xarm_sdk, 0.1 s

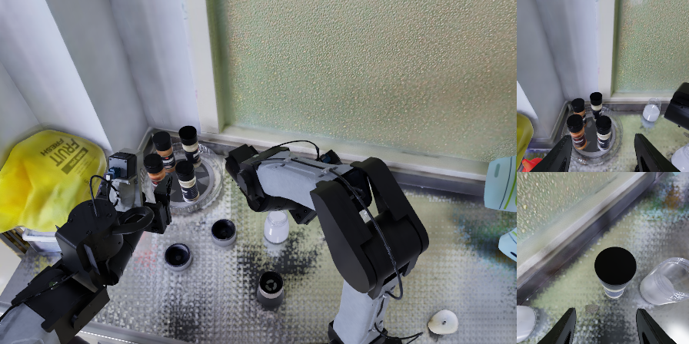R 310 -220 110, 35 -73 -59, -92 -39 -7, 57. L 275 97 256, 95 -28 -16, -28 -96 -1, 59. Camera -139 -46 805, 60 -6 -80, -10 -100 0
right.set_servo_cartesian([309.6, -220.2, 110.1, -173.0, -53.5, -72.8])
right.set_gripper_position(521)
left.set_servo_cartesian([275.2, 96.7, 255.9, -177.8, -80.8, -18.7])
left.set_gripper_position(544)

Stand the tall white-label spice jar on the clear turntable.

right.set_servo_cartesian([307.9, -240.9, 86.6, -181.7, -54.8, -63.7])
right.set_gripper_position(525)
left.set_servo_cartesian([275.2, 96.8, 255.8, -178.5, -80.8, -17.9])
left.set_gripper_position(548)
